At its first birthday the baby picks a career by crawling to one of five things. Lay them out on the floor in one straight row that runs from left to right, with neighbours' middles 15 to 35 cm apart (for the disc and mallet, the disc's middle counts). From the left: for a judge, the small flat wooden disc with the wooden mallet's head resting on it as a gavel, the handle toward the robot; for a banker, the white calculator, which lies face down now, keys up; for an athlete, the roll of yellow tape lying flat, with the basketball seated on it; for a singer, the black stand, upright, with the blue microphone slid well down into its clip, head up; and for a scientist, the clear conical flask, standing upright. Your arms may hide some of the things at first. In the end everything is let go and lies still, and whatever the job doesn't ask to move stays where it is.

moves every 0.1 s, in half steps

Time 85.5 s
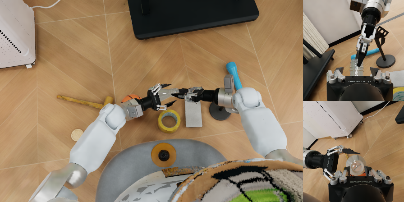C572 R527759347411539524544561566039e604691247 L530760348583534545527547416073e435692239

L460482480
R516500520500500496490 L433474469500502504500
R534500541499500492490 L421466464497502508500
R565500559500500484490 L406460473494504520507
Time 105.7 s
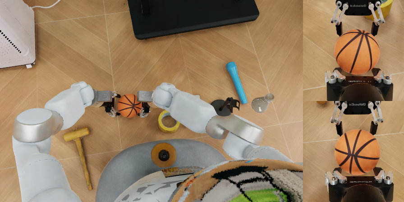C572 R486804346458590514503486599082e570687279 L468804346542590512497514401078e425665280

hold
R500482500 L500482498
R500464500 L502466498
R508440497 L510442497
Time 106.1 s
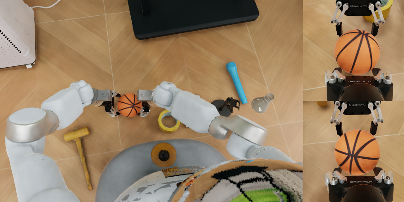C572 R486799345459590514503486599082e575687279 L468799346542590512498514401079e421662279

R517428494 L519428494
R538422486 L542422486
R554424479e600488488 L558422480
R575436471e607484478 L581434470
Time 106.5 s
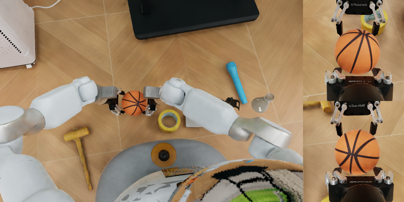C572 R493786343458590514504487599082e589686277 L474786343542590512498514401079e412654278

R586448466 L590444465e481490486
R594462461 L598458459e495506489
R598468461 L602466460
R600482460 L603482458
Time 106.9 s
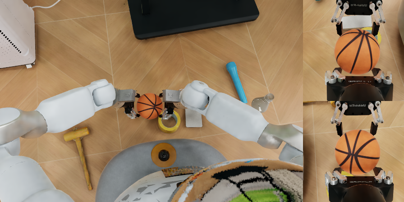C572 R513777335458590514503486599082e610682269 L495777336542590512498514401079e412654277

R601494458 L605492458
R592516461 L594512459
R584530464 L586528464
R559540474e524496462 L561538474e538546498
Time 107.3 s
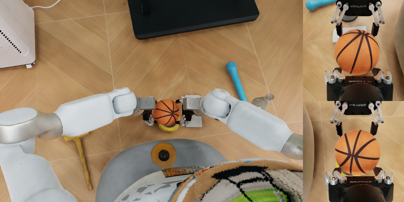C572 R531780328458590514503486599082e623677261 L513780329542590512497515401079e418660278

R540542480e507504471 L540542482e535542493
R517526490 L515528491
R506510497 L504512498
L498502504
